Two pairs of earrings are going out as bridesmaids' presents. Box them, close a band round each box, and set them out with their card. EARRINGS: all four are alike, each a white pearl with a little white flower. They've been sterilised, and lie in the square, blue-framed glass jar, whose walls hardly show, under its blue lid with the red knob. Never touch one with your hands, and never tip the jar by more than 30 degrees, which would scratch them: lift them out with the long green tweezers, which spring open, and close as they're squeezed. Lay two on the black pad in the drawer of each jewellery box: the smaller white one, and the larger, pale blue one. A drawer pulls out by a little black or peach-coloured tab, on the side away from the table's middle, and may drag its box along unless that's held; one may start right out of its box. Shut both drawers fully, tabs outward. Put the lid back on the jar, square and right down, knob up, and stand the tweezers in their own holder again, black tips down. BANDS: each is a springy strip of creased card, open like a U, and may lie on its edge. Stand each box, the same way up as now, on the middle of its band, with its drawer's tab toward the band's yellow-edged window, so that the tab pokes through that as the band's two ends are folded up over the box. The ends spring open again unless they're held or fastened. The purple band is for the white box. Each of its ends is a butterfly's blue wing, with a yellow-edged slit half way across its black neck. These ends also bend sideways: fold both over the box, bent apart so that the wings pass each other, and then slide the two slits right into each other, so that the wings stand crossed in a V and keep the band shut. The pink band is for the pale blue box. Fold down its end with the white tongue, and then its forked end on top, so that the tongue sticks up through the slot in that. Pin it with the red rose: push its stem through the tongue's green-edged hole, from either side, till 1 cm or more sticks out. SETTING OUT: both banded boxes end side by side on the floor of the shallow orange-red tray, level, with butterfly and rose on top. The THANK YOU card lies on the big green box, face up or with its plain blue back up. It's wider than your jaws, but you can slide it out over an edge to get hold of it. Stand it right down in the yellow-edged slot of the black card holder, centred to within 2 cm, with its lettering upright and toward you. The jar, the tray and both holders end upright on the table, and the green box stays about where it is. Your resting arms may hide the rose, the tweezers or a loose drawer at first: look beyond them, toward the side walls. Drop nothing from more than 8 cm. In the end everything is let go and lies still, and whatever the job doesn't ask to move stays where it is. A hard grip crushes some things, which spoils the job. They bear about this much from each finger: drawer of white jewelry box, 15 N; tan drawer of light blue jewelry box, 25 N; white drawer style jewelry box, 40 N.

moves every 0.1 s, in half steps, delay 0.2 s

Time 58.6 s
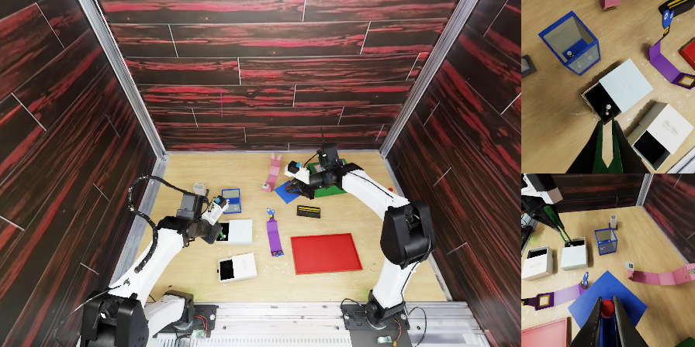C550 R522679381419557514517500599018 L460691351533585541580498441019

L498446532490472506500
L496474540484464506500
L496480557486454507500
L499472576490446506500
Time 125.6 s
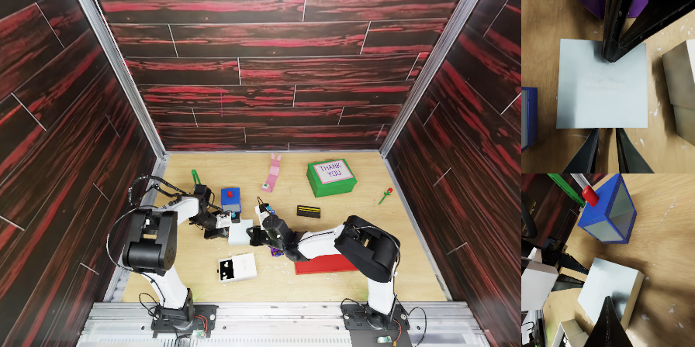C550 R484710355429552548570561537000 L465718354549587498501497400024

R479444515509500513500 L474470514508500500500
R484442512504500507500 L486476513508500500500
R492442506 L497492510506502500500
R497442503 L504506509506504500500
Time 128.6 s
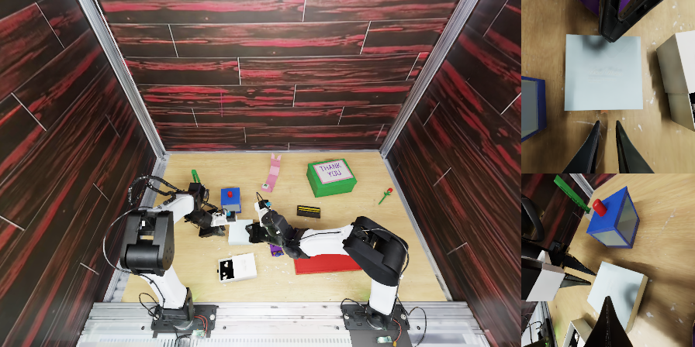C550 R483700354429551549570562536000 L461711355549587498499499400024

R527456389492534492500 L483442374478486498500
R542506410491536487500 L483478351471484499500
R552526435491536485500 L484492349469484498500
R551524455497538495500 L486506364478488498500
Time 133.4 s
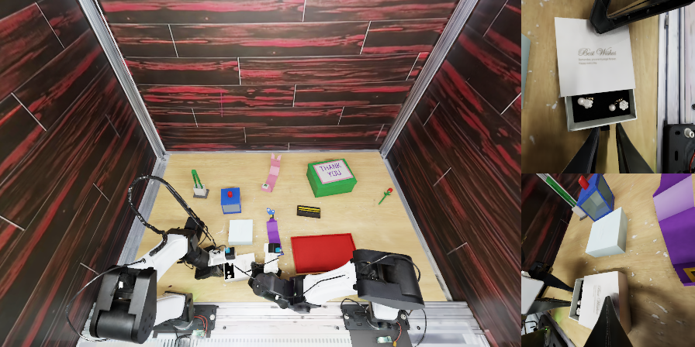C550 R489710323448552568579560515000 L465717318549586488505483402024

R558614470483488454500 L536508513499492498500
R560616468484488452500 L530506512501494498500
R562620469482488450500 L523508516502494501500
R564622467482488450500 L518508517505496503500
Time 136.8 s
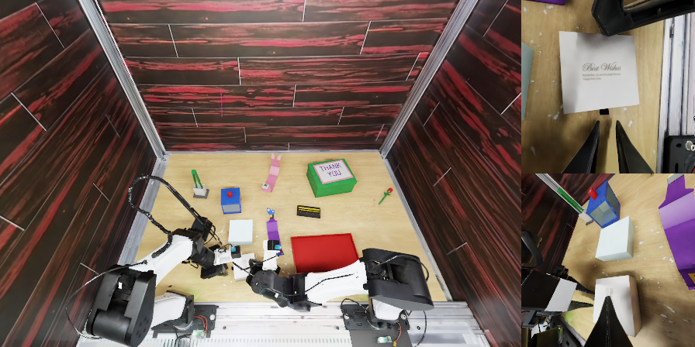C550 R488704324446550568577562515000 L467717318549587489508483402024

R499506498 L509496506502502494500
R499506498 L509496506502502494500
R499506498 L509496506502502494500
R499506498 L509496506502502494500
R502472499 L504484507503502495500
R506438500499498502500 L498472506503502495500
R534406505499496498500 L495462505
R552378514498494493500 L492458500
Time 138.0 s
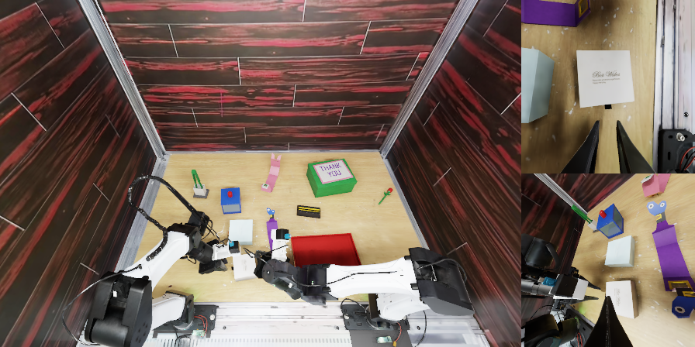C550 R499680327445551566577561517000 L468708321551586493507487401030

R633470520489482456500 L523476498501492504515
R640484518487478453500 L524484502502490507511
R643500515487476455500 L525488507506490508517
R640504512487474455500 L526488513508488508511
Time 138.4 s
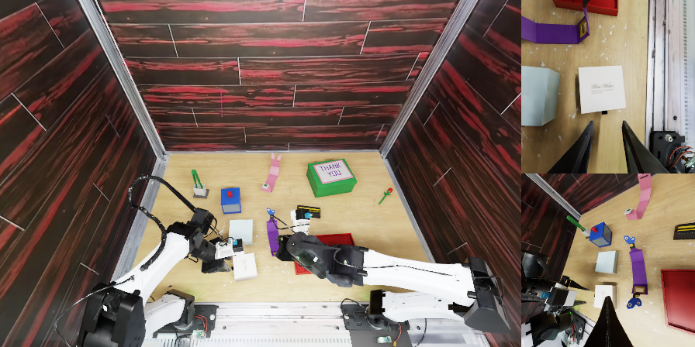C550 R517674333452561563585550517000 L472704319551585492506487401046

R634504508486472459500 L527486522513486507516
R633502506488470460500 L528486526515486506511
R631498505487468462500 L530486528517486506518
R625494504487466463500 L531486531517486505512
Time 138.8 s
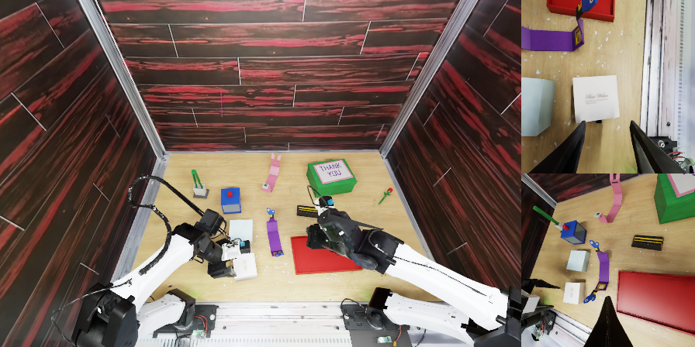C550 R541675339464574557593532517000 L477703318549587493508488401067

R621496505486464465500 L533484531519486505519
R618500506484462467500 L533484533520486503513
R616504506482462466500 L527496532518486503509
R614500507483460469500 L519510532516486502500
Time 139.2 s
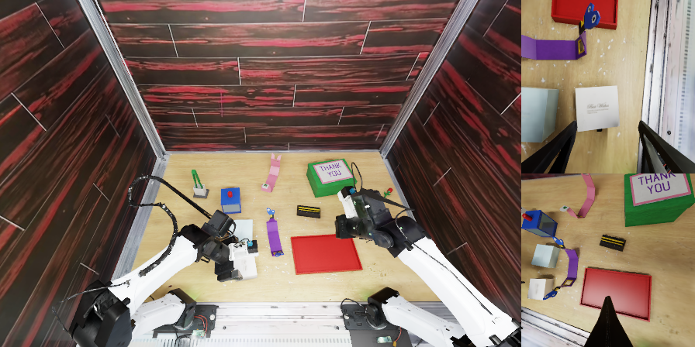C550 R565676345477583550597515519000 L482701318547588497510492401091

R595492502488462474500 L513522530514488502500
R578488502493464480500 L508534525512490503500
R536486495497470489500 L503532519510492503500
R510486492499478496500 L502520517508494502500
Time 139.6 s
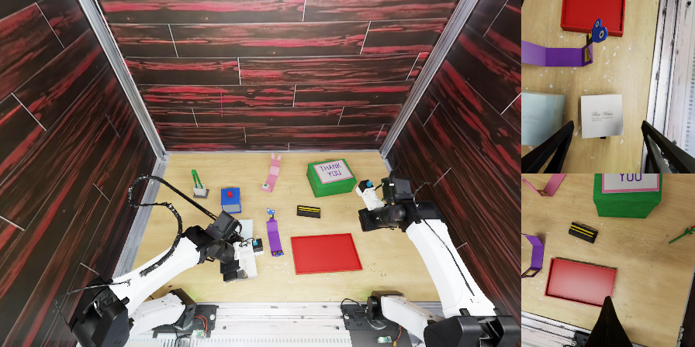C550 R585678348487590541596502527000 L484703320546589502513496401093

R492486490500484500500 L502510517508494500500
R490484491501490504500 L502508517508494500500
R491482494501492504500 L500508515508494502500
R491482496500494506500 L499510512508494502500
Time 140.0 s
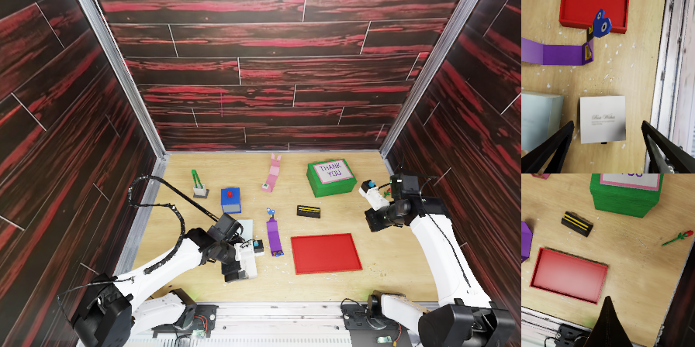C550 R587678348487591538594498535000 L485704321547588503514496401093

R491482496502496507500 L497510512508496502500
R491484496502498507500 L497510512508496502500
R491484496500498506500 L497508512508496502500
R493484494500498506500 L497508512506496502500
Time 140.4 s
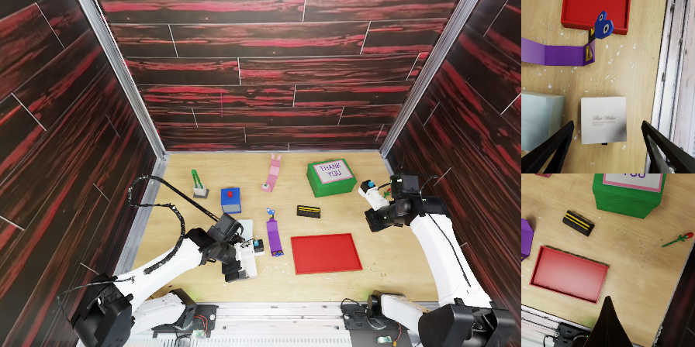C550 R587678348486591538593499536000 L485704321547588503514496401093

R493484494500498506500 L497508512506496502500
R493484496500498506500 L497508512508496502500
R493484496502498507500 L499508510508496502500
R493484496502498507500 L499508510508496502500
R493484496502498507500 L497508512508496502500
R493484496 L497508512506496502500
R493484496 L497508512506496502500
R495486497 L497508512506496502500
R495486497 L497508510506496502500
R497486497 L497508510506496502500
R497486497 L497508510506496502500
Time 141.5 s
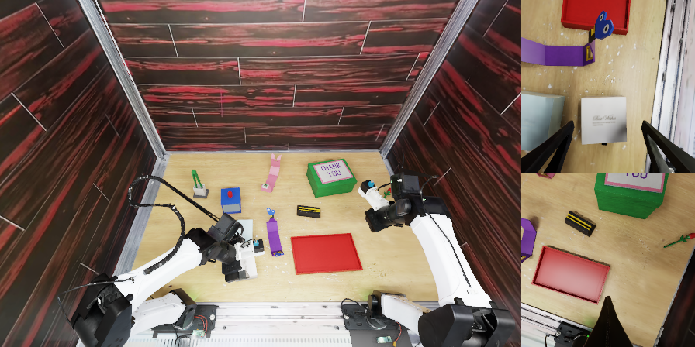C550 R586678348485591538593499537000 L485704321547588504514497401093

R497486497 L497506510506496502500
R497486497 L497506510506496502500
R497486497 L497506510505496503500
R497486497 L497506510505496503500
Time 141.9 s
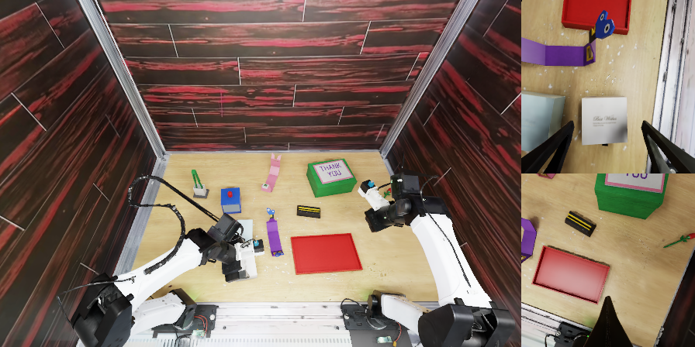C550 R586677348485591538593500537000 L485705321547588504514497401093

R497488497 L497506510506496502500
R497494495 L498506508
R497496495 L498506508
R499498498 L498506508
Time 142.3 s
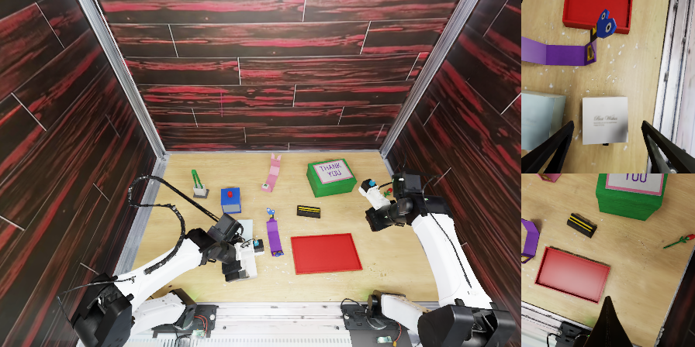C550 R586676347484591539593501537000 L485705322546588505515498401093

L498504508
L498504508
L498504508
L498504508
L498504508
L498504506
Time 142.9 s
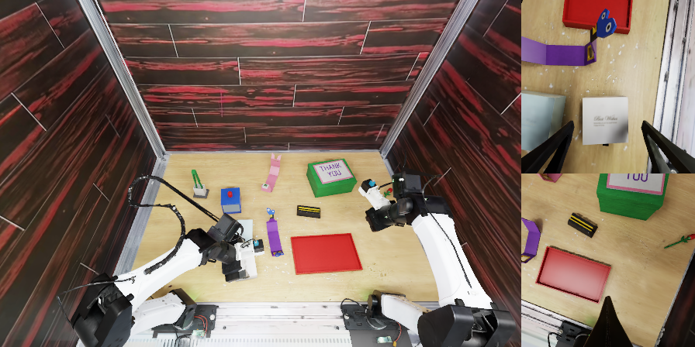C550 R586676347484591539593501537000 L485705322546589505515498401093

L499502504
hold
hold
hold
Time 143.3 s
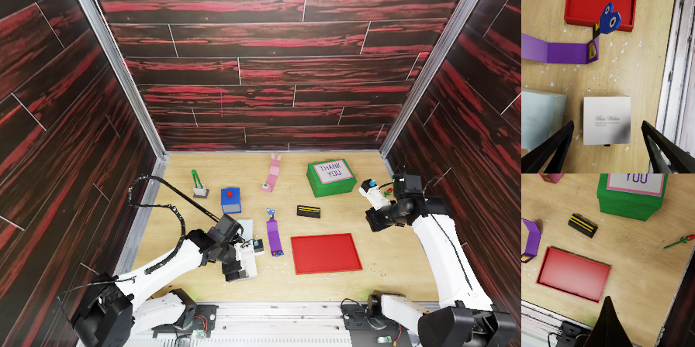C550 R586676347484591539593501537000 L485706322546589506516499401093

hold
hold
hold
hold
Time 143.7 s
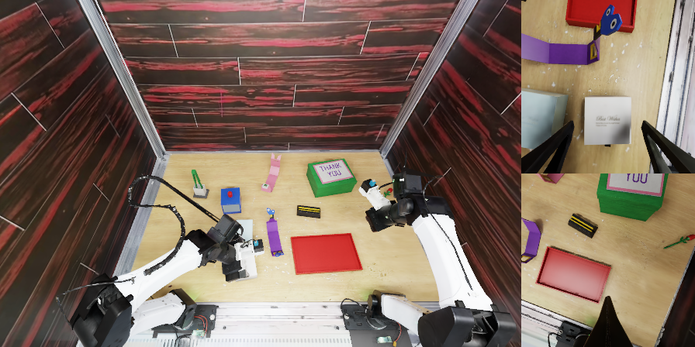C550 R586676347484591539593501537000 L485705323546589507516500401093

L504514501
L508530502
L506542502
L505548503
L506546508
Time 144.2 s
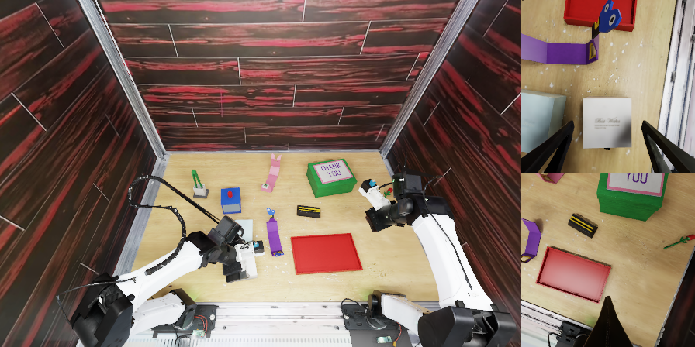C550 R586676347484591539593501537000 L485710322545589507516499401093

L508544510
L508528510
L506514510
L506502508
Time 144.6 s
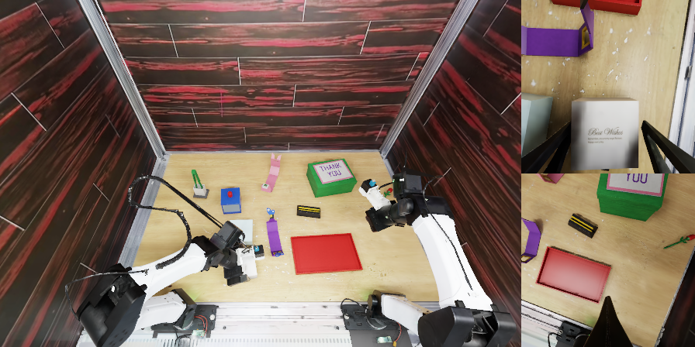C550 R586676347484591539593501537000 L485716322545589506516499401093

L503504505
L499506502
L500506500
L500504500
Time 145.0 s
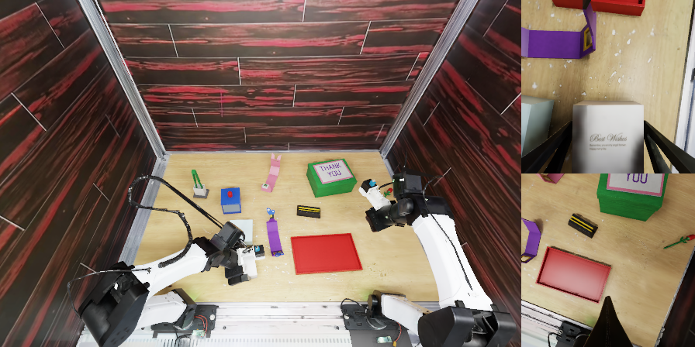C550 R586676347484591539593501537000 L486716323546588508516500401093

L500504500
L498504499
L498504499
L498504499
L498504499
L498504499
L498504499
L500504500
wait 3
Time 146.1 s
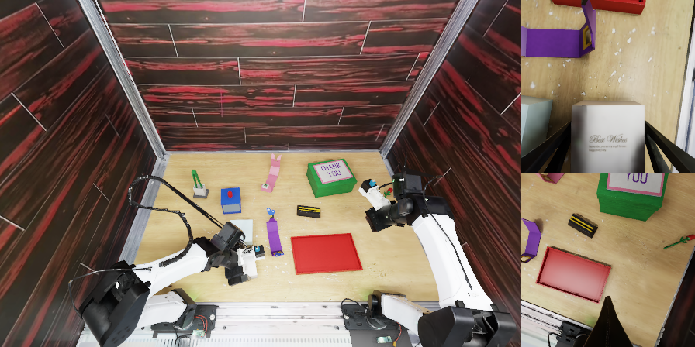C550 R586676347484591539593501537000 L485717322546589507516500401093

hold
L499500502500500500495
L499498502500500500495
L501498502500500500494
L502498501500502500494
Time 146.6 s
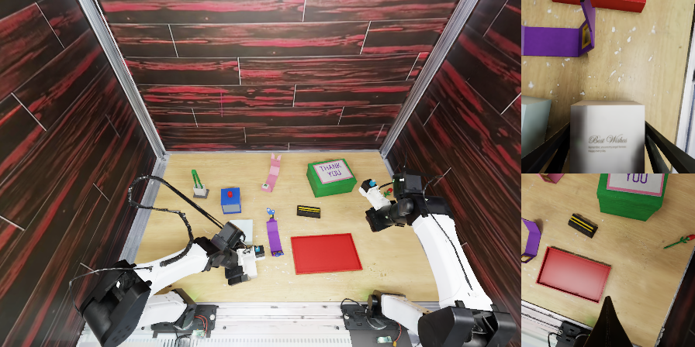C550 R586676347484591539593501537000 L485717322546589507516500401089

L502498501500502500494
L502498501500500500494
L502496501500500500494
L501496502500500500494
